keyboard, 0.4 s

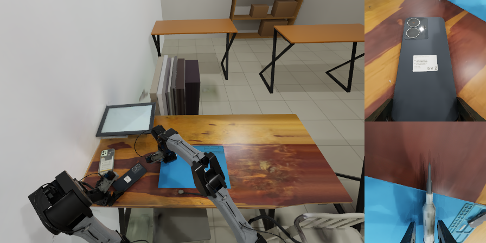R -101 807 497, -8 98 19, -37 -20 90, 28. L -341 813 340, 52 64 57, 73 0 -68, 77. Camera 823, -2 72 69, 100 3 0

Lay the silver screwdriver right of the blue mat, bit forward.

R> a1 f1 x28 L> z15
